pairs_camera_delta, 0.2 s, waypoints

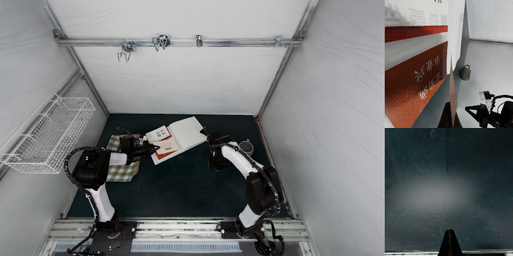R 131 222 866, 0 64 77, 100 0 0, 0. L -210 121 983, 83 -11 55, 30 -74 -60, 0. Camera 915, 0 -63 -78

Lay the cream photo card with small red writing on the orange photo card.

L: position x=-1 y=-2 z=+0 rotation rx=+0.7 ry=-0.7 rz=+0.0 grip=-1
